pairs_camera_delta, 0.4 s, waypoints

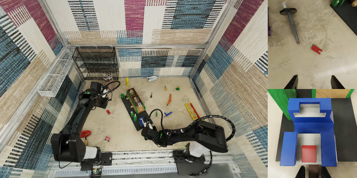R 90 305 862, -30 -2 96, 90 -34 27, 25. L -223 106 816, 3 27 96, 96 27 -11, 50. Camera 889, 0 -63 -78

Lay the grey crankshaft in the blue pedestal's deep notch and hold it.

R: position x=+12 y=+1 z=-23 rotation rx=+0.9 ry=+0.8 rz=+0.1 grip=+1 | L: position x=+0 y=+0 z=+0 grip=-1
